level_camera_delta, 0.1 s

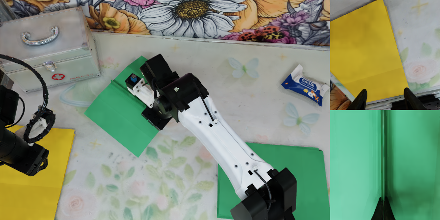R -29 682 287, -27 94 21, 62 0 78, 2. L -329 652 148, -1 100 -1, 92 0 -40, 55. Camera 772, 0 92 40, 100 0 0

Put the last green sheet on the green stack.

R507503495500503500498 L500500500500500500501
